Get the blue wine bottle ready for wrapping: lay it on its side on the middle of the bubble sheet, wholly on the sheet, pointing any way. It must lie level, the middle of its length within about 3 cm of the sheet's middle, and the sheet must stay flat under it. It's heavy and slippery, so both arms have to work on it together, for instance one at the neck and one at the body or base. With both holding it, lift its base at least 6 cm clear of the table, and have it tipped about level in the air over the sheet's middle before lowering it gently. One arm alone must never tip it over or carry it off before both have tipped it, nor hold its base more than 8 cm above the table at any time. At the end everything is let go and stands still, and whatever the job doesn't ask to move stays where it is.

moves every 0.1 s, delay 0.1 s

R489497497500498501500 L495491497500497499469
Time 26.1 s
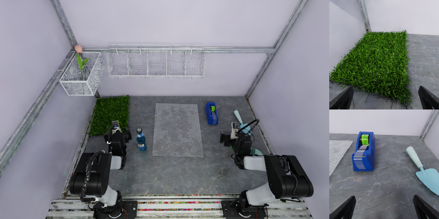C551 R601710375505541591600494497093 L433704376469531590595509530094

R478493494500497501500 L491481493500494498469
R466490490500495502500 L489469489500490496483
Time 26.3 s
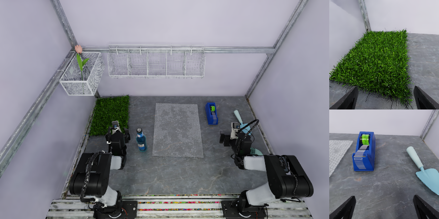C551 R599710375504542591600494498093 L433704375469532589595509530072

R461487487500494502500 L488461487501488495500
R462488485500495502500 L487464485499487495500
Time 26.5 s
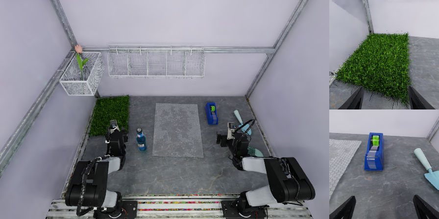C551 R592708374499541591600495503093 L432698374466531589594506534064

R475494487499498502500 L489481486496489496500
R476498487498498502500 L494486483493490495500
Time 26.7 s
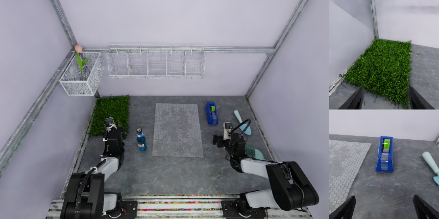C551 R585705372494540591600496508093 L430690372462529588592503539064

R473498486498498502500 L499484480493491495500
R464496484499496502500 L501473477495491494500
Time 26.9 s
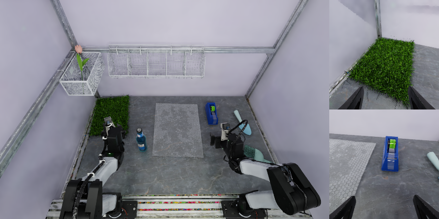C551 R581705371492541591599496511093 L430688370459533585591503542064

R473495487500497502500 L499476481497492495500
R477497488501498501500 L501480479495492495500
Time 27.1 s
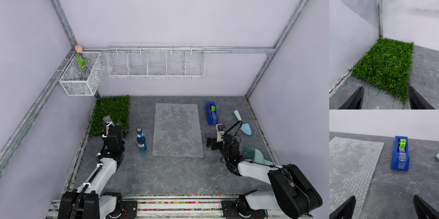C551 R573704368487541590599497516093 L431682368458534584590500545064

R474497487501498501500 L505484476493493495500
R466497485502496502500 L510478473494494495500
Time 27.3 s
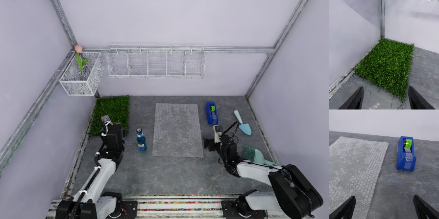C551 R569704367485541590598497518093 L431679365457536583588498547064

R474496488502497502500 L506480477496494496500
R476497490502498502500 L507482476495494496500
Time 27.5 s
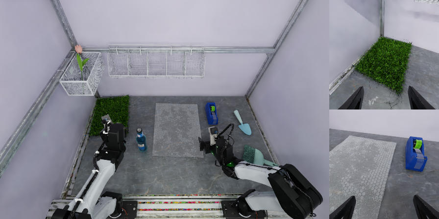C551 R562704364480541589597497524093 L434675362458538582588496547064

R473498490503498502500 L511486474493495496500
R463499487504495503500 L516480471494497496500
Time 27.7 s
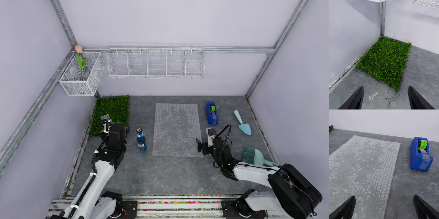C551 R558704362478540589597497526093 L436672360458541581588496548064

R473497492504497503500 L509483475496496497500
R474494493505498504500 L509486475496497498500
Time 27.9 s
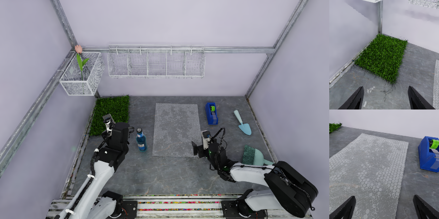C551 R552706359473541587595496531093 L441668357460543581588494546064

R470493493506498505500 L513489474494498499500
R461495490506496505500 L520485473494500499500
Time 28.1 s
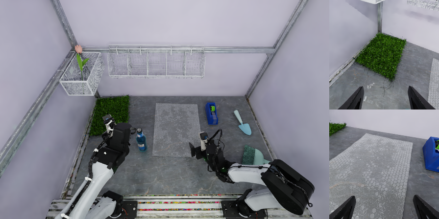C551 R549706358472540587595496532093 L442667354460545580588493547064

R470493494506498505500 L512486478496498499500
R470488497507499507500 L509491478496498500500
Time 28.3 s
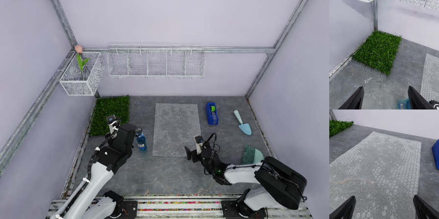C551 R542709354467540586592495538093 L449663351466547581590493543064

R466486497508499508500 L512497478495499501500
R457490493508497508500 L519494478496501502500
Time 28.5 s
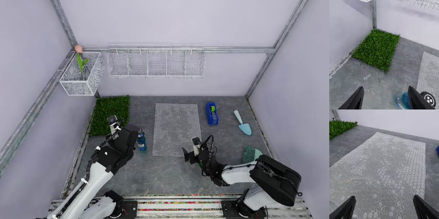C551 R538710353465538586592495540093 L451663348467549580590493542064

R467490496507498507500 L512493483497499502500
R468490497507499507500 L509495485498497502500
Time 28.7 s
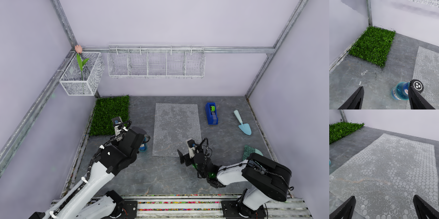C551 R532711351462536585590495543093 L456662346470551581592493539064

R466489497507500508500 L510497486499497503500
R457492493507499508500 L517497485499499503500
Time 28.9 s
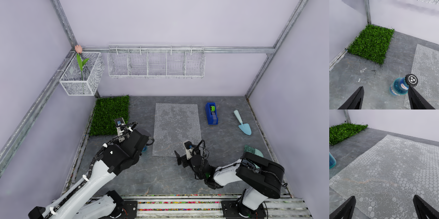C551 R526711350459534585589495545093 L460662343471553580593494537064

R467492494506499507500 L510497488500498503500
R469493495506500507500 L507499491501496504500
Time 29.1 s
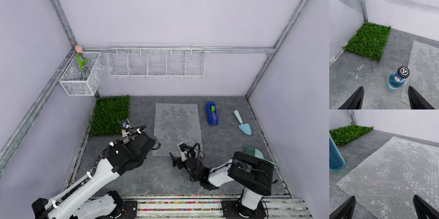C551 R519712348456532584588495548093 L465662341474554580594495534064

R467494496506501508500 L508501493502495504500
R458497493506500507500 L514502494503495505500
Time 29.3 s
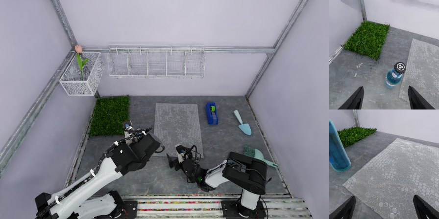C551 R515713347455529584587496548093 L467663340473554580594496534064

R467496493505500506500 L509500496503495504500
R469495495505500507500 L506502499504493504500
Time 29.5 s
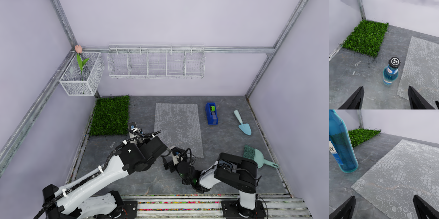C551 R508714345452527584586496550093 L472665339473554579594497534064

R468496495505501507500 L505504501505491504500
R461499493505500506500 L509507503506491505500
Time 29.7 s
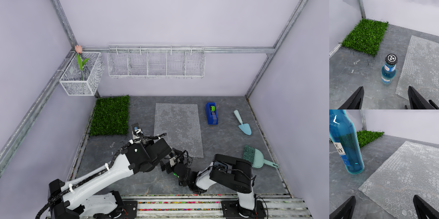C551 R503715344451524584586497551093 L474667339471554579593498536064

R468499493505500505500 L507505502506492505500
R474497495504501504500 L502503503506492505500
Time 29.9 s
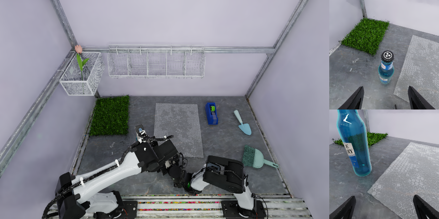C551 R497716342449522583585498552093 L477670340467553578592499539064

R479497498504502504500 L499500505507492504500
R479498498504502503500 L499501506506492505500
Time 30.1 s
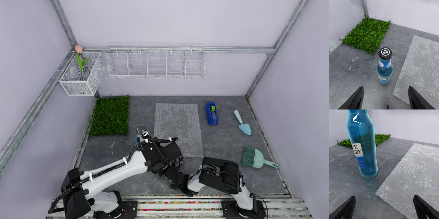C551 R493716341449520583585499553093 L478672340464552578591499542064

R481499497504502502500 L499501505506494505500
R485500497503502502500 L498499504505495505500
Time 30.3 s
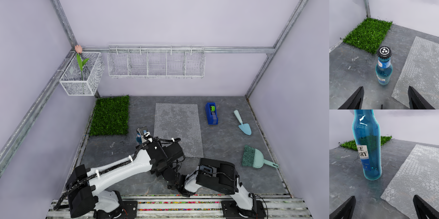C551 R489717341448518584585499553093 L479674341461551577589499546064

R488498498503501502500 L497496503505496505500
R489498498502501502500 L497496503504496505500
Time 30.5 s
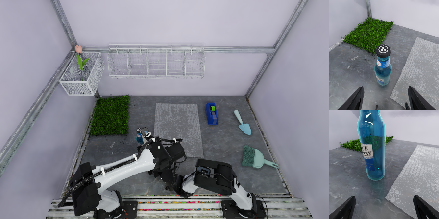C551 R487717340448517584585499553093 L480675342459550577588498548064

R490498499502501501500 L498496502504497506500
R489498498502501501500 L497496502504497506500
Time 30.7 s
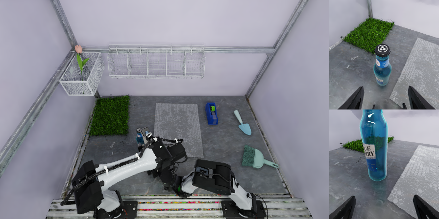C551 R486717340448517584585499553093 L480676342458549576587498549064

R489500498 L497496502503497506500
R492501498 L496494502503498506500
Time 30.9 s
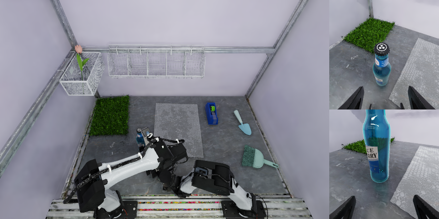C551 R484717340448516584585500553093 L481677343457549576586498550064

R495501499 L495493501503499506500
R497501500 L494491500503499506500
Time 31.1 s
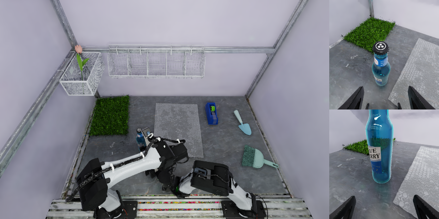C551 R483717340448515584585500553093 L481678343456548576586497551064

R498501500 L494491500502500506500
R497501500 L494491500502500507500
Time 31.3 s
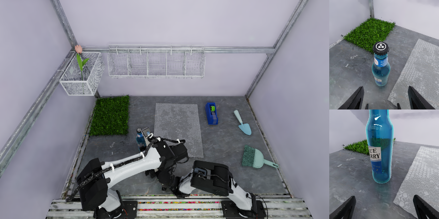C551 R483717340448515584585500553093 L481678343456548576586497552064

R498502500 L494492500502500507500
R499502499 L495493500501500506500
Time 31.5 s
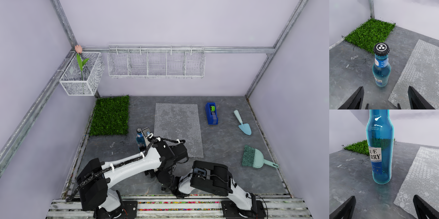C551 R483717340448515584585500552093 L481677343456548576586497552064

L497495500501500504500
L498497500
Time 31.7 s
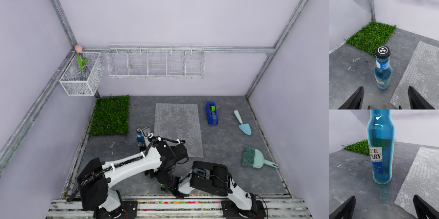C551 R483717340449515585585499552093 L480676343454545576586500552064

hold
hold
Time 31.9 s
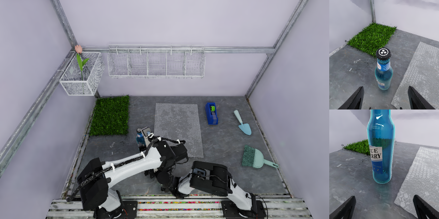C551 R483717340449515585585499552093 L480675343453544577586501552064

hold
hold
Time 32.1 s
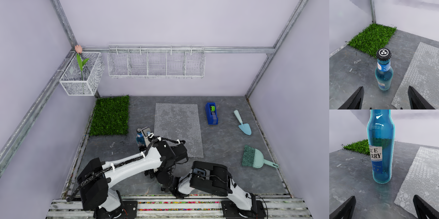C551 R483717340449515585586499552093 L480675343453544577586501552064

R496499505502500502482 L497502503500500500489
R491498510504500503483 L494503507501500501489
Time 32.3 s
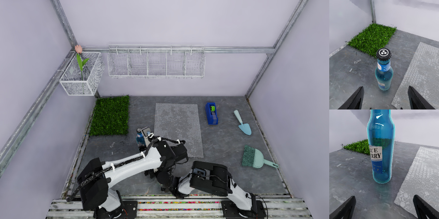C551 R482717340449515585585499552089 L480675343453544577586501552061

R485495519505500504491 L488504515502500501494
R482489526507499505500 L483505521503500502500
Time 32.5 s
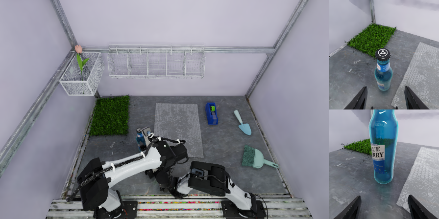C551 R481718340449514585585498552076 L480676343453544577586501551054

R487487522505499505500 L487501517503500501500
R488487522504499504500 L492499518503502500500
